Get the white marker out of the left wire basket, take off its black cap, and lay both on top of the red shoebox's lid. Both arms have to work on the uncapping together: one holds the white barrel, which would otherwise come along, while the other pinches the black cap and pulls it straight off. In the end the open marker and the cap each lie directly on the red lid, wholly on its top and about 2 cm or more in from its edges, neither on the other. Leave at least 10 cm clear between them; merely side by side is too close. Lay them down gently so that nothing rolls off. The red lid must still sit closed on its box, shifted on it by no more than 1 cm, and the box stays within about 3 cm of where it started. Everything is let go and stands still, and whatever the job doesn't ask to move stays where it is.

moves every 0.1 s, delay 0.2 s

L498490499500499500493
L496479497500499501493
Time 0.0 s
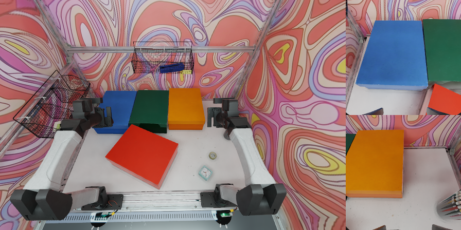C550 R561658368498567574600500502074 L409656369498565576600500502074

L493458495500497502484
L488444494499496503487
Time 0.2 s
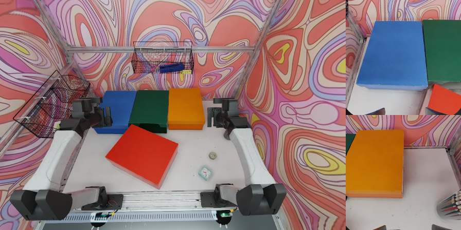C550 R561658368498567574600500502074 L409652368498565576600500502065

L477436496500494504477
L468436496500493504488
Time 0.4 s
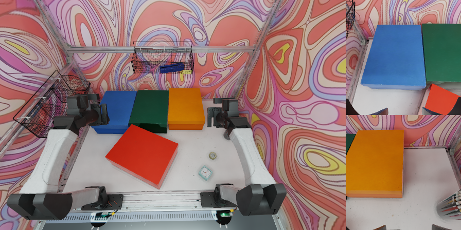C550 R561658368498567574600500502074 L409642366497565576600501503046

L450452497500492505478
L436467499501493505495
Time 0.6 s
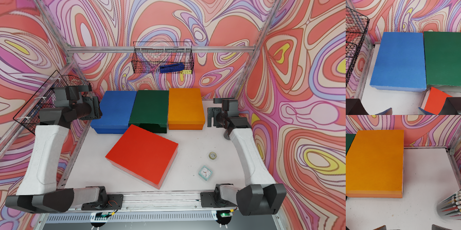C550 R561658368498567574600500502074 L404628364493563577600501508026

L426490500499495504485
L425505502498499503500
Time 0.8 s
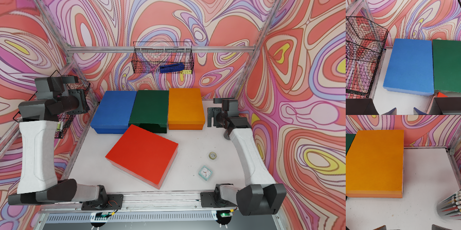C550 R561658368498567574600500502074 L392619363484559579598504517015

L432524503494501499492
L439534506493501496500
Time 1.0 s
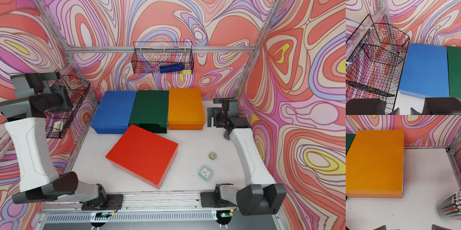C550 R561658368498567574600500502074 L378617361477558578597506524009

L456543508490502493500
L469550508488501491500
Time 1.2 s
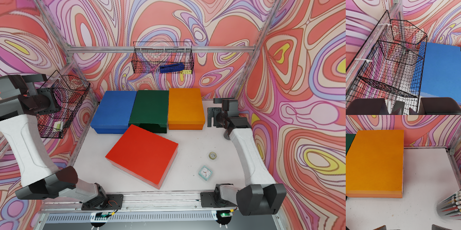C550 R561658368498567574600500502074 L366620361475561575596506527008

L482550508488502490500
L487549506488501490500
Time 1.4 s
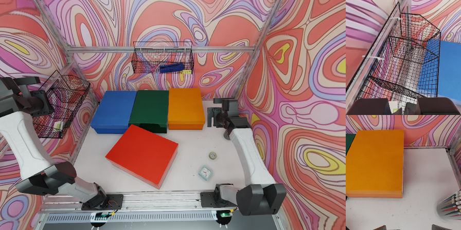C550 R561658368498567574600500502074 L360625361476564573596504528009

L490545506489501491500
L491542505490501491500
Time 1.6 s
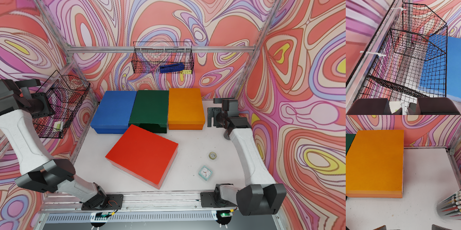C550 R561658368498567574600500502074 L358630362478568570596502528009

L494534503492501493500
L496527502493501494500
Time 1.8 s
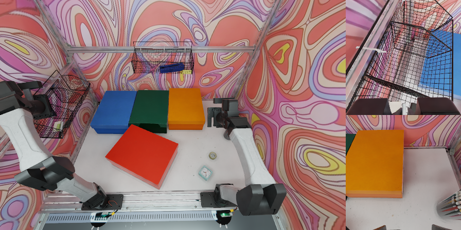C550 R561658368498567574600500502074 L357634363479571568596501528009

L498522502495501495500
L498520502495502496500
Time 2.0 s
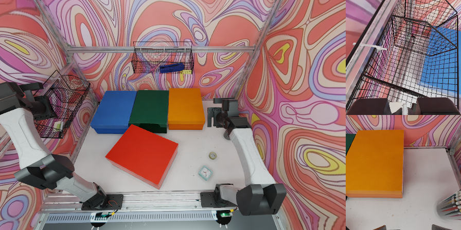C550 R561658368498567574600500502074 L356636363480572567596500529009

L498520502495502496500
L498520502495501496500
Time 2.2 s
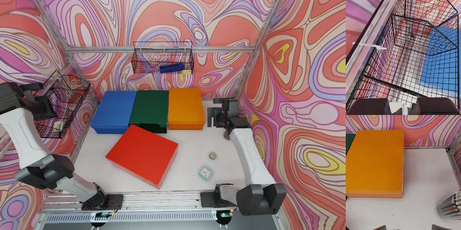C550 R561658368498567574600500502074 L356636363480572567596500528009

L498520502495501496500
L498520502495501496500
L498520501495501496500
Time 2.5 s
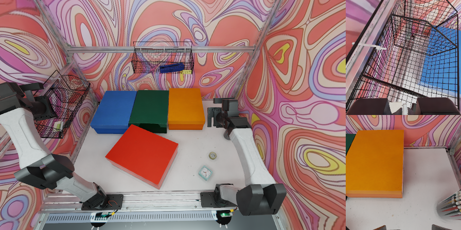C550 R561658368498567574600500502074 L356636363480572567596500528009

L498520502495501496500
L498520502495501496500
L498520502495501496500
L498520502495501496500
L500500500500500500500
L500500500
L501498499
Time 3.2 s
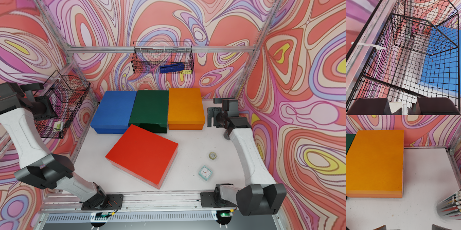C550 R561658368498567574600500502074 L356637363481573566596499528009

L501498499
L501498499
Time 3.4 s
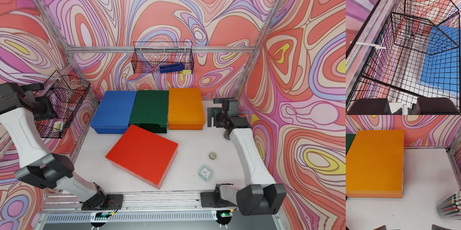C550 R561658368498567574600500502074 L356636363481572566596500528009

L501499499
L502504498498500499500
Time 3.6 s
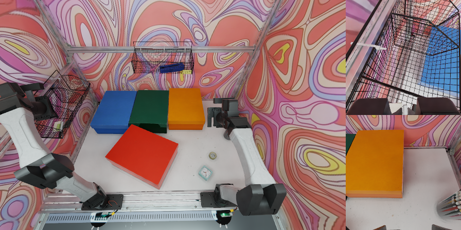C550 R561658368498567574600500502074 L356636363481572566596500528009

L502510498496500497500
L502515498495499496500
L502518498494499496500
L502520498494499495500
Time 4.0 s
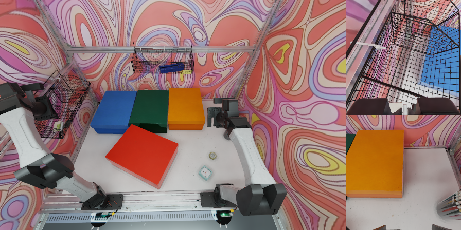C550 R561658368498567574600500502074 L356637363481573566596499528009

L501520498494499495500
L501517498494499496500
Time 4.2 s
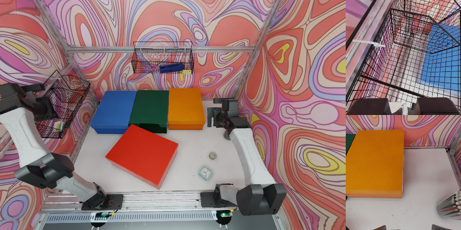C550 R561658368498567574600500502074 L356639363482574565596499528009

L502516498494499496500
L502516498494499496500
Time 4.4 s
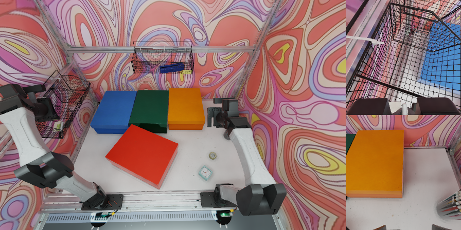C550 R561658368498567574600500502074 L356640363483575563596498528009

L501517498494499496500
L501515497495499497500
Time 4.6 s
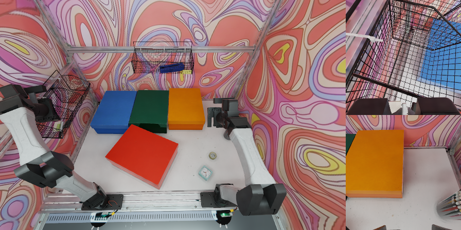C550 R561658368498567574600500502074 L356641363484577562596497528009

L501513497496498497500
L501510498496498498500
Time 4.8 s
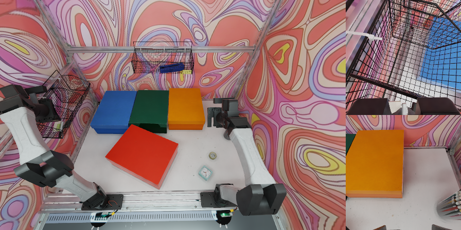C550 R561658368498567574600500502074 L357643363485578561596496528009

L500507498497499499500
L500506498497499499500
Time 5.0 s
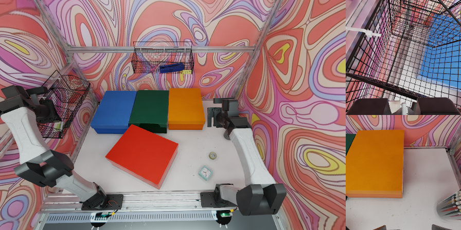C550 R561658368498567574600500502074 L357644362485578561596496529009

L500506498497499499500
L500506498498498499500
L500506498498498499500
L500506498497499499500
L500505498
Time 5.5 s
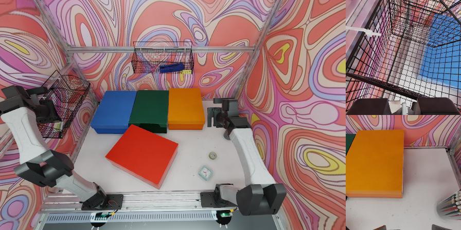C550 R561658368498567574600500502074 L357644362485578560596496529009

L500505498
L500505499
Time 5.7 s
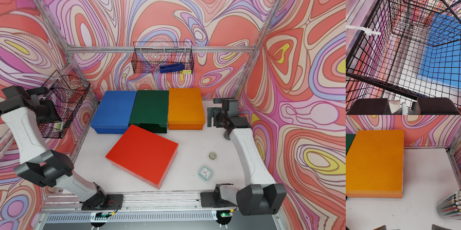C550 R561658368498567574600500502074 L357644362485578560596496529009

L500505499
L500505498
L500505498
L500505499
L500505499
L500505498
L500505498
L500508498498498499491
L500510499498498499491
L500512498
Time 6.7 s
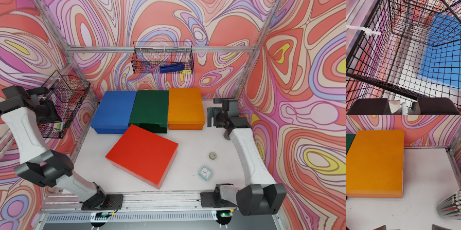C550 R561658368498567574600500502074 L357644362485579560596496529000

L500510498
L501509497
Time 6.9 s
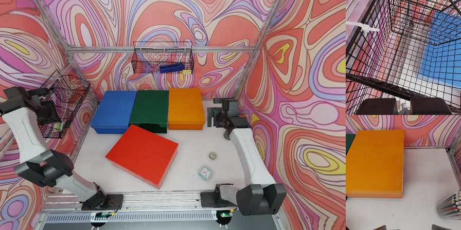C550 R561658368498567574600500502074 L356646363486579559596495529000

L502510496
L502510496498499499500
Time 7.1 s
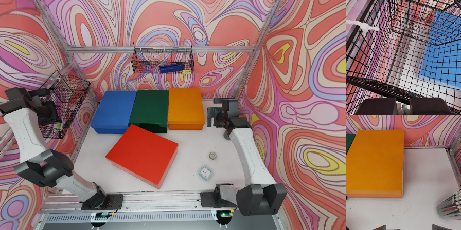C550 R561658368498567574600500502074 L356647363485578560596496529000

L502510496497499498500
L502510496497499498500
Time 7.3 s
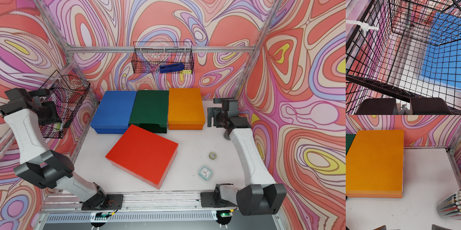C550 R561658368498567574600500502074 L356647363485578561596496529000

L503510496497499498500
L503510496497499498500
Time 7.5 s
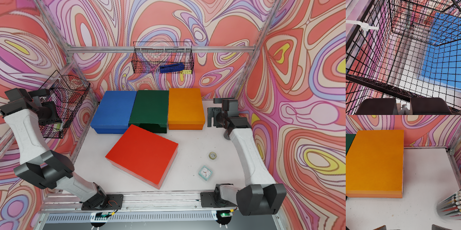C550 R561658368498567574600500502074 L356647363484578561596496529000

L503510496496499498500
L502510496496499498500
L502510496496499498500
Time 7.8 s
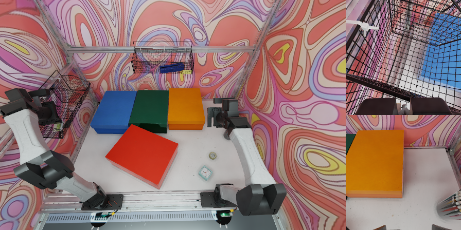C550 R561658368498567574600500502074 L356647363484577561596497529000

L502510496496499498500
L502510496496499498500
L502510496496499498500
L502510496497498498500
L502509496497499498500
L502511496497499498500
L502513496496499498500
L502514496496499498500
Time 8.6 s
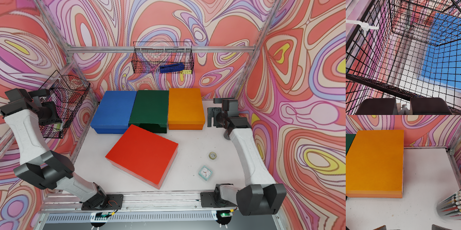C550 R561658368498567574600500502074 L356647363484577562596497529000

L502515496496499497500
L502515497496499497500
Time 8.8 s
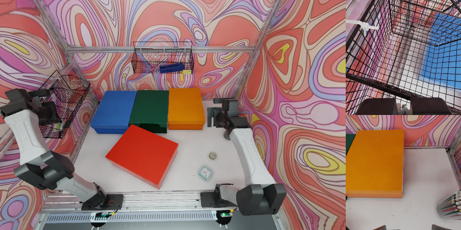C550 R561658368498567574600500502074 L356647363484577562596497529000

L502515496496499497500
L501515496495499497514
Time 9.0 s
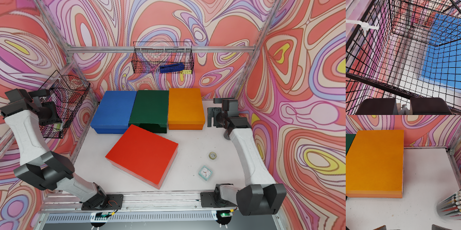C550 R561658368498567574600500502074 L356647363484577562596497529000

L500515496495499496510
L499515496495499496515
